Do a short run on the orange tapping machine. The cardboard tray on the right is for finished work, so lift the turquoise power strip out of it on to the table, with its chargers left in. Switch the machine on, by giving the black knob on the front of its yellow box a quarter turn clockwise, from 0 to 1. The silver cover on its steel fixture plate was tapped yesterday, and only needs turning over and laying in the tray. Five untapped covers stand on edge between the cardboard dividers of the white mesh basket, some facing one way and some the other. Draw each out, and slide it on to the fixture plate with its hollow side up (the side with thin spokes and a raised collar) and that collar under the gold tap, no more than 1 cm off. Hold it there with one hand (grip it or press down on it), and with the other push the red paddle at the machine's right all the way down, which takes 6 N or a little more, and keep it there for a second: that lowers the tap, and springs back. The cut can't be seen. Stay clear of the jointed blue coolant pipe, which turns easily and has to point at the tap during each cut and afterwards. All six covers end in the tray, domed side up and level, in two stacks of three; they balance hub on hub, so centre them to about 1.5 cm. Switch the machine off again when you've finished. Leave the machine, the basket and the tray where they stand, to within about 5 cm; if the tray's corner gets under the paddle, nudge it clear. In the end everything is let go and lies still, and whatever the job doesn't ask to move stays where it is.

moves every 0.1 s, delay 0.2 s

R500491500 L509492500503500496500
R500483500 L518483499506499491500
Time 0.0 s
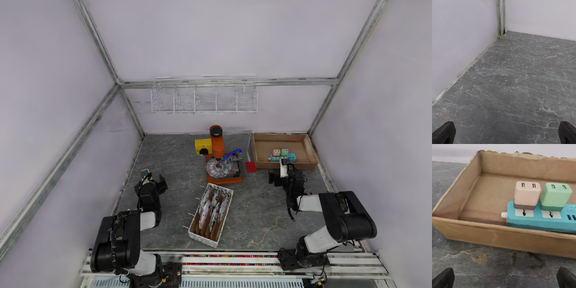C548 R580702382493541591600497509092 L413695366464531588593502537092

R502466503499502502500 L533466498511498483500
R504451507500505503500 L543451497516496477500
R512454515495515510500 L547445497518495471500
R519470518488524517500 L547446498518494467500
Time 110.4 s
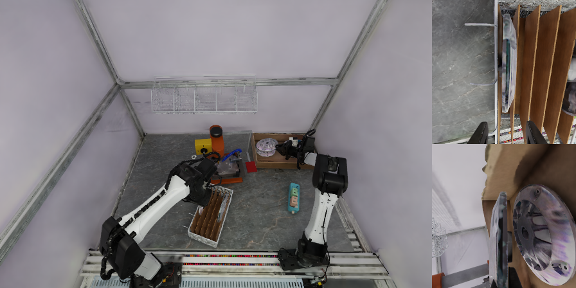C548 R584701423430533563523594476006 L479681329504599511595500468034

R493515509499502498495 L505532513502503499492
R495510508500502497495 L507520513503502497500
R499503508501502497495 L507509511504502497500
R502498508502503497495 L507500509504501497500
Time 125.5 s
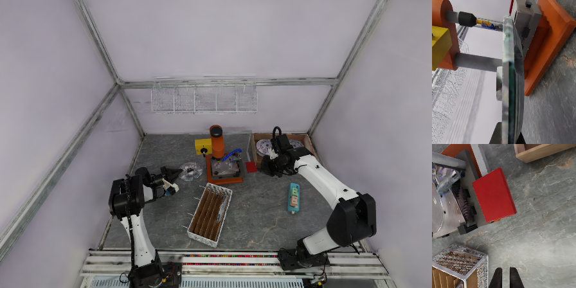C548 R552679365459585534588547488005 L447693375587503549508598481006

R473465492557440506509 L517447447472500481495
R472467490560442503516 L521453452466501477495
R472467489563444500511 L523458457461500474495
R472467488566448499517 L528462463454500471495
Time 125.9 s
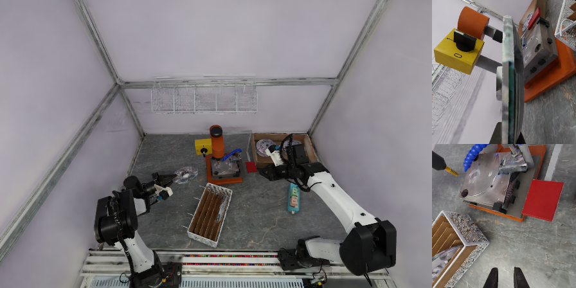C548 R549674360438567540577544546018 L449681361586502552523588459006

R472467487568451498513 L534464466449500468495
R473468486570455498519 L537466472444500465495
R474468485572457498513 L537471477441500464495
R474469484574461498519 L537475483439499463495
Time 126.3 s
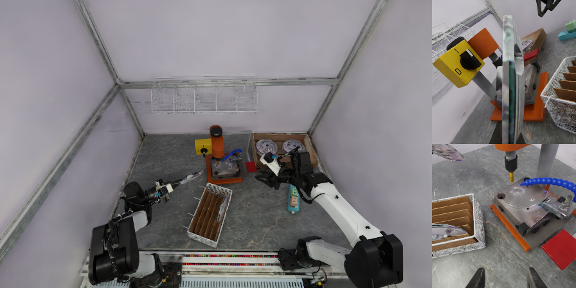C548 R543668354421548538545502589041 L459671349586502550542552426006

R473469482575463499513 L537476486438499463495
R474469481575467501518 L537474486439498464495
R476468481574471502512 L536471487440497464495
R479469482571476504515 L535468488441496464495
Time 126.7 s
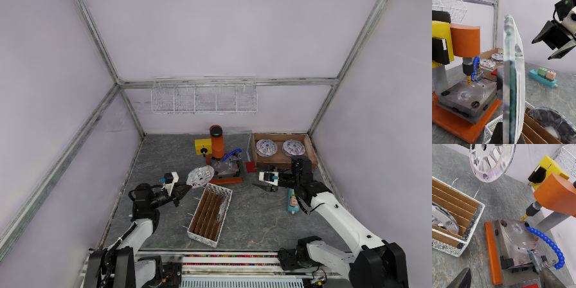C548 R535663348409527532508437577068 L475667342589504546545472415006

R481469482568479505510 L535464490443496464495
R484472486557484505510 L534459492445495464495
R487474488548488505505 L534452493447494464495
R492481493533492504500 L527449495458494468495
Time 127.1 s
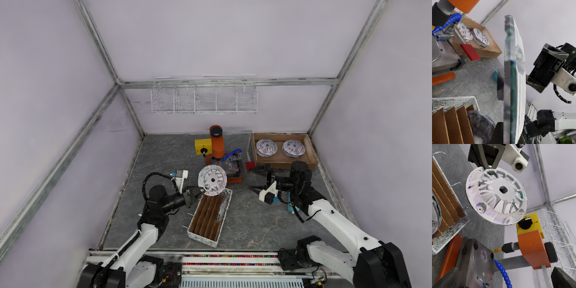C548 R531659343404511525498406535084 L488667337590509543532419451006

R495488496521494503500 L520448497467494471495
R497492499512496502500 L508451501484494478495
R497496500507496501500 L501453502497495484495
R497499500505497501500 L498453502507497488495
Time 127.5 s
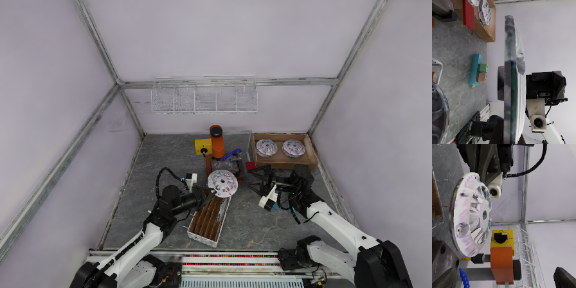C548 R529653341402502521499400506087 L498666334589514543513401505006

R497500500504497500500 L498452501513499490495
R498500500503498500500 L499450499516500490495
L499449499517501491495
L499452499517501492495
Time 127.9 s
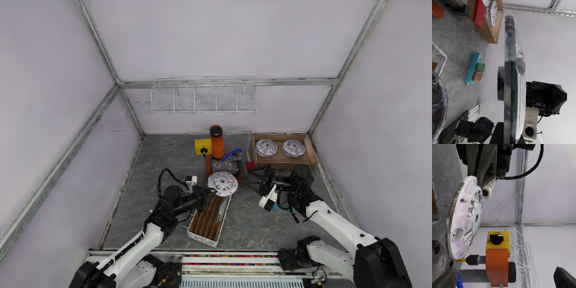C548 R528653341402501519499400502087 L498666334588516545509402518006

L500461499515501493495
L501475498511501495495
L501488498507501497495
L500494499504501498495
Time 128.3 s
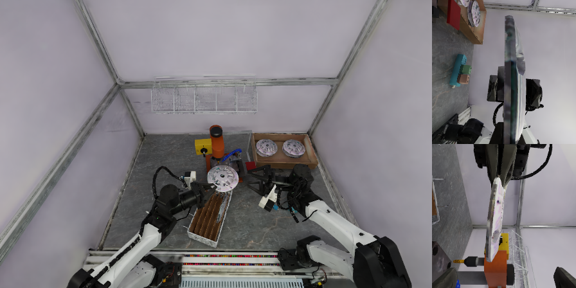C548 R528653341402500518500400500087 L498656334588506546503400508006

L500497499
hold
L500503500
L500505500
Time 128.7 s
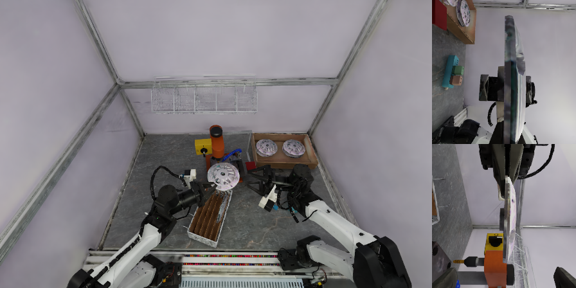C548 R528653341402500518500400500087 L498653334589501546500400503006

L500505500
L500506500
L499505501
L499505501
L500505500
L500505500
L500504501
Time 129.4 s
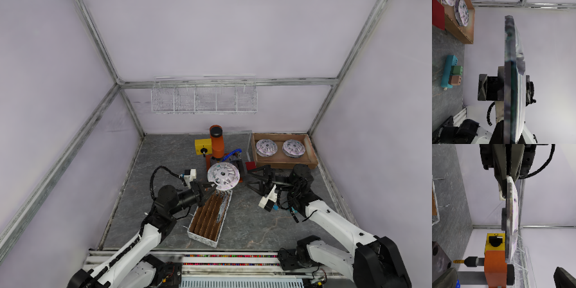C548 R528653341402501518499400500087 L498653334589501545500400502006

L500503501
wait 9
R491500501
R482500503
R475500504500500500495
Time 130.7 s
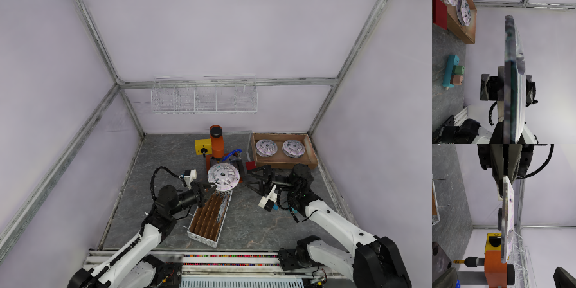C548 R527653340401501517499400500087 L498654334589502545500400503006

R474499507501502501495
R475497508502503501494
R475496509502503502500
R485494508502504502460
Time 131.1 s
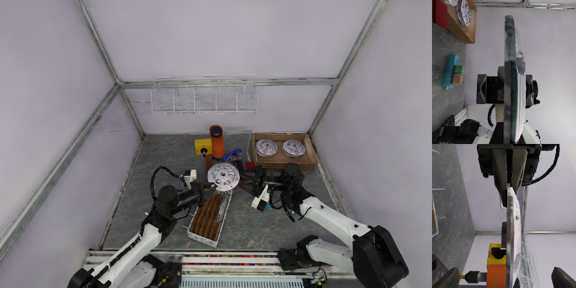C548 R519654340401502514498400502082 L498654334589502545500400503006

R493494507502504502460
R500493505503503502460
R501493503503502502460
R501493502502501502468
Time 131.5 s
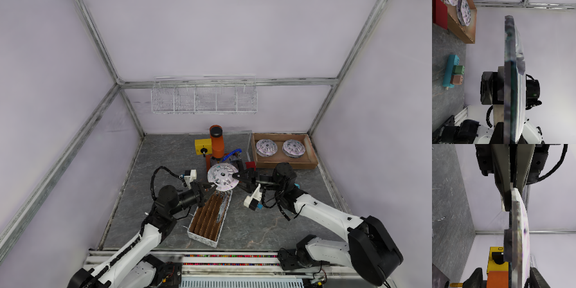C548 R514655342401503517498400503032 L498654334589502545500400503006

R501495501502501502491
R501496500502500501495 L500498500
R501497500502500501495
R501498500502500501495
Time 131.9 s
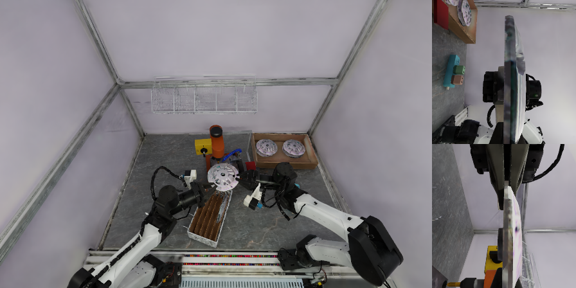C548 R514654342401501517499400503006 L498654334589502545500400503006

hold
hold
L500500500500500501537
L500500500499500501537
